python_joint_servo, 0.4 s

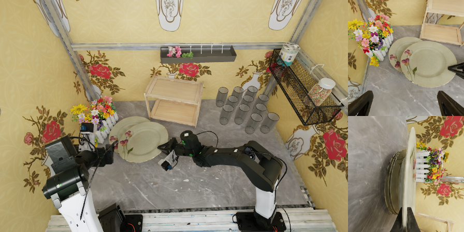R joints 49 111 60 28 -22 -91, 305 130 120, 29 89 -36, 24 29 92, 4. L joints 29 46 73 -70 25 20, 203 336 320, 79 -3 -61, -4 -100 1, 90. Camera -125 61 887, 64 0 -77, -2 -100 -1
right.servo_j([0.855, 1.933, 1.049, 0.495, -0.379, -1.589])
right.gripper.move(0.004)
left.servo_j([0.507, 0.800, 1.280, -1.219, 0.437, 0.346])
left.gripper.move(0.090)

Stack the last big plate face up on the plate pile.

right.servo_j([0.802, 2.104, 1.206, 0.642, -0.488, -1.629])
right.gripper.move(0.000)
